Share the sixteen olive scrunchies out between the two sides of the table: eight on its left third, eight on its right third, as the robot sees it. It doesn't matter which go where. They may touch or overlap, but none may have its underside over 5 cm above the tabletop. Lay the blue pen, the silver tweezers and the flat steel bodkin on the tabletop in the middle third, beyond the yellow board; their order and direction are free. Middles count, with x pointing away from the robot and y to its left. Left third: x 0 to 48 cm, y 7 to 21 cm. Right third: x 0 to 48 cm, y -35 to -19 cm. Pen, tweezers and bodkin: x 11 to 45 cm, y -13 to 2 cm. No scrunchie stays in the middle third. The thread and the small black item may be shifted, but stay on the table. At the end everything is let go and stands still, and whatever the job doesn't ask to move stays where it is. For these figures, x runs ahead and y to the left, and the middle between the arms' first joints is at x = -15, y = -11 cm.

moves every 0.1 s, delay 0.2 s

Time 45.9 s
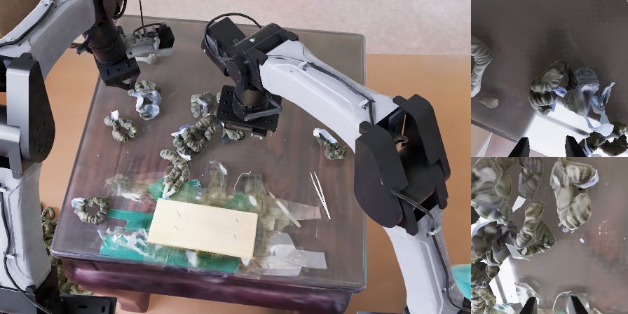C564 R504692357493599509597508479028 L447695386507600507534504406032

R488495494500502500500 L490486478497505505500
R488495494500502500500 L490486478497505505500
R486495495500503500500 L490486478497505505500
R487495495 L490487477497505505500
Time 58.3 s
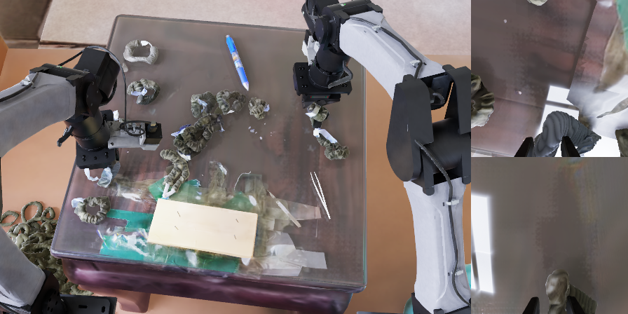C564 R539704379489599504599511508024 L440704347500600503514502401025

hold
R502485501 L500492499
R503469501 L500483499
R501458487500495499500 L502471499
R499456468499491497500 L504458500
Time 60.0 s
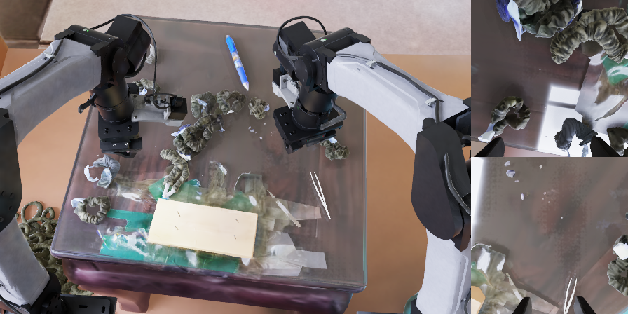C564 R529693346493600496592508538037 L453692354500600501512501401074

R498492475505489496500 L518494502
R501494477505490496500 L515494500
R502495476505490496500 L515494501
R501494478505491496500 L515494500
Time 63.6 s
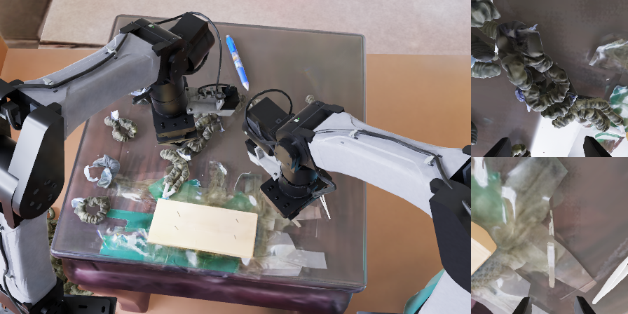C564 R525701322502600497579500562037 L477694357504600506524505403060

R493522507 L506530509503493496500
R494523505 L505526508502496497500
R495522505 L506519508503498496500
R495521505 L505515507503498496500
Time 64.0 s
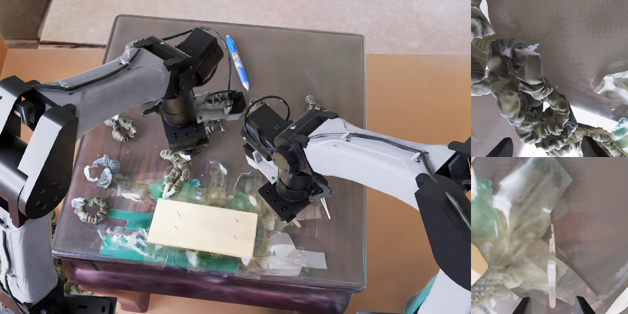C564 R525705323501600498578500562037 L478702357504600507529505405060

R495517505 L504512505502498497500
R495513505 L503509504502499497500
R495510505500500501495 L502507503501499498495
R496510504500500501495 L502506502501499498495
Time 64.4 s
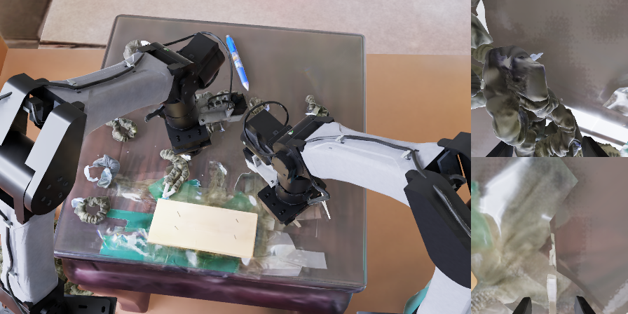C564 R524707323501600499578500562036 L479704359505599509530507405059

R496510504500500501491 L501506502501499498491
R496509504500500501491 L501505502501499498491
R497508503500500500491 L501505501500499498491
R498506501500501500491 L501503500500499499491
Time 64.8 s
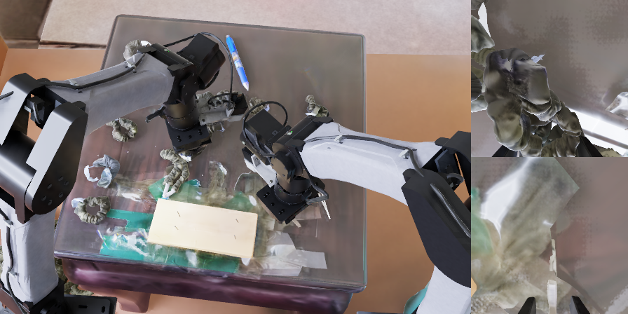C564 R524708324501600500578500562024 L479704359506599510530507405047

R498506500499501500491 L500502499500500499491
R497506499498501501491 L499502498499500499491
R497506499498500501492 L499502497499500500491
R497506498498500501494 L499502497498500500491
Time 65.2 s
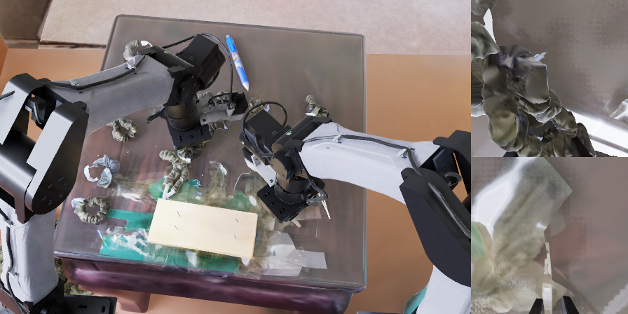C564 R525708325502600501578498562013 L480705360507599511531509405036

R496506498498501502495 L499501496498500500491
R496506497497501502495 L499501497498500500495
R496506497497501502495 L499501496498500500495
R496506497497501502495 L499501496498500500495
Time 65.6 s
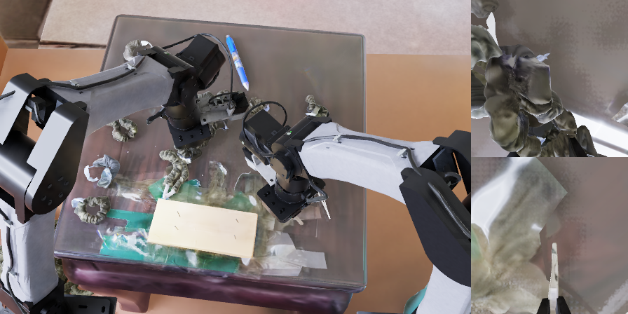C564 R525708325503600502578497562006 L480705360507599512531509405034

R496506497497501502495 L499501496498500500506
R496506497497501502506 L499501496
R496506497497501502500 L499501496
R496495497497501502500 L500492497
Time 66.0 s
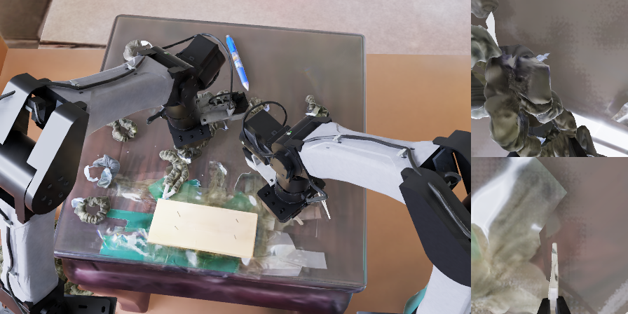C564 R525708325503600502578497562006 L480705360507599512531509405034

R496485497497501502500 L500483496
R495470497497501503500 L500470496
R495456498498501503500 L500458497
R496451499498501503500 L501452502
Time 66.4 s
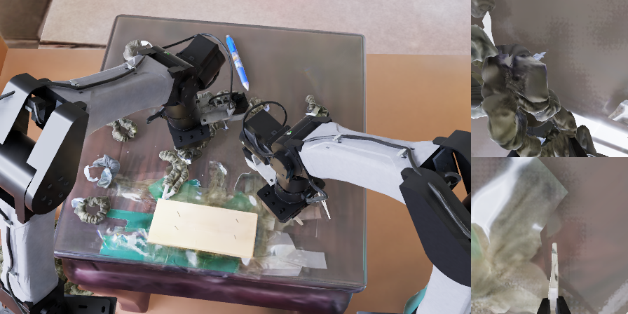C564 R525707325503600501578497562006 L480704358507599508531505405034

R498449497 L503449507506500499500
R500457495 L503454508507500498500
R502464494 L503458508508500498500
R502473494 L504465510509500498500
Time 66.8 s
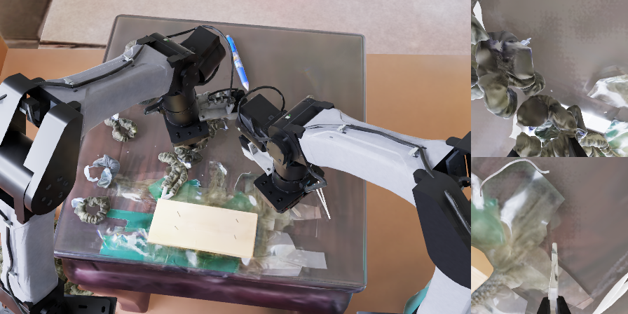C564 R523698326502600500578498563006 L479698356505600502531501405034

R501477495 L504469511509500498500
R499478497501501503500 L505470513510500497500
R498478499501501504500 L506470514510500497500
R497478499502501504500 L506470515511500497500
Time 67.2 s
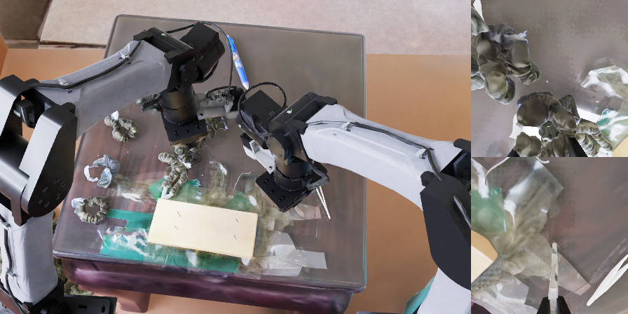C564 R524697325504600498578498563006 L478697355504600501531499405034

R497478499502501504500 L507470515511500497500
R497481500502501504500 L506474513510500497500
R498488499 L503484509507500499500
R499496498 L499496505503500501500
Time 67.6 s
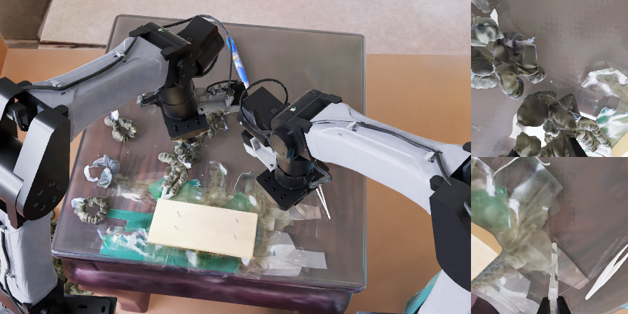C564 R524692325501600500578499563006 L480690357508599507531504405033

L498503503
L498503503
L499503502
L500503502
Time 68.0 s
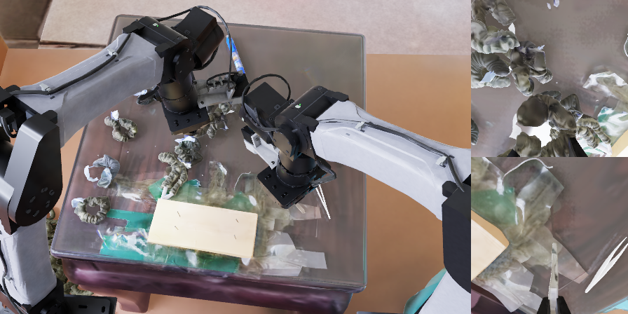C564 R524691325500600500578500562006 L480688358509599509531506405033

L500504501
L500504500
L500504500
L500504500
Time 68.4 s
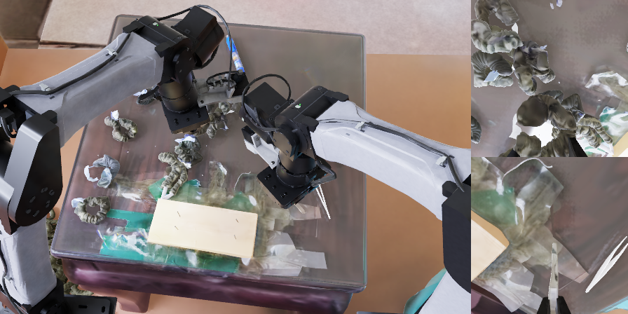C564 R523691325500600499578500562006 L480688358508599510531507405033

L500504500
L500504500
L500504500
L500502500
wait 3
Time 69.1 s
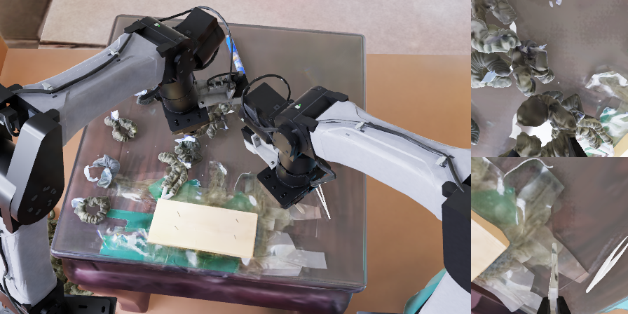C564 R523691325500600500578500562006 L480689358508599509531506405033

hold
L491501490
L481501480501501500500
R493502506500503500500 L472501469
R485502511500506500500 L469492466503502499500
R481503513499508500500 L473487473505503497500
R478506514498512498500 L473489474505503497500
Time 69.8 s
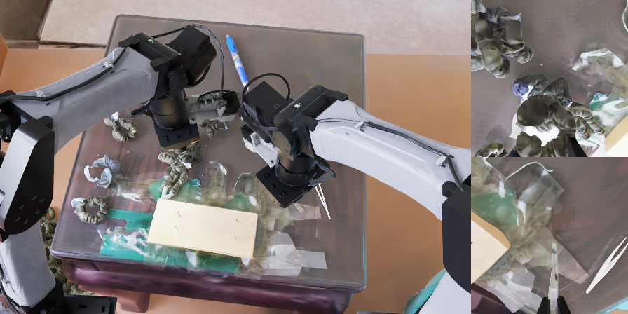C564 R520690328499600501580500560006 L472692347505600505530503405033

R477507515497515498500 L470494473504503498500
R476507515497516497500 L469497472503503498500
R477508514496517497500 L469496471503503498500
R477508513496517496500 L469496470503503498500
